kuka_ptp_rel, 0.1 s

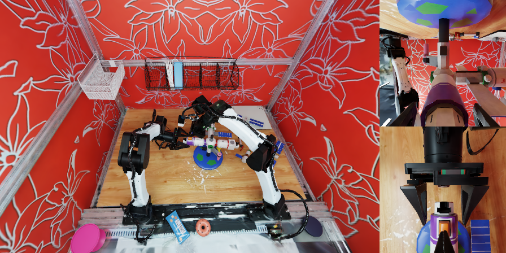R joints 42 126 134 -75 -20 -38, 336 72 211, 5 51 -86, 99 -12 -1, 0. L joints -8 113 76 -47 75 -98, 339 87 151, -11 -96 -25, 99 -11 -1, 69. Camera -148 96 863, 64 -2 -77, -3 -100 1

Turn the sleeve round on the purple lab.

L: PTP_REL {A1 0.02, A2 -0.01, A3 0.08, A4 -0.12, A5 -0.10, A6 -0.29}
L: GRIP(28.9)
